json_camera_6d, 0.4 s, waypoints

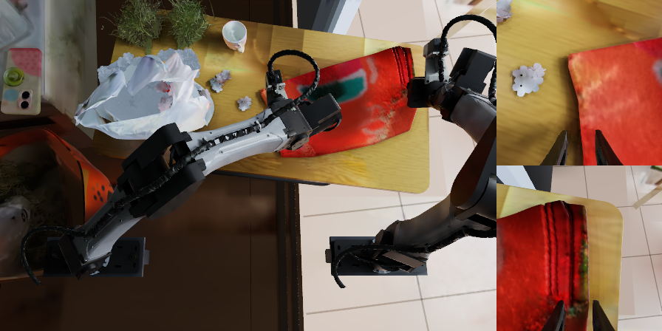R 405 -191 916, -3 -37 93, 100 -3 2, 28. L 61 -111 895, -12 -29 95, 98 -19 6, 28. Camera 871, 3 -23 -97
{"right": {"position": [0.405, -0.191, 0.916], "rotation": [-0.021, -0.930, -0.368, 0.999, -0.029, 0.017], "gripper": 0.028}, "left": {"position": [0.061, -0.111, 0.895], "rotation": [-0.167, -0.938, -0.303, 0.979, -0.194, 0.063], "gripper": 0.028}}

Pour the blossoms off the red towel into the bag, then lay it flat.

{"right": {"position": [0.408, -0.190, 0.917], "rotation": [0.029, -0.932, -0.361, 0.999, 0.019, 0.029], "gripper": 0.028}, "left": {"position": [0.055, -0.104, 0.896], "rotation": [-0.165, -0.945, -0.281, 0.977, -0.197, 0.087], "gripper": 0.028}}
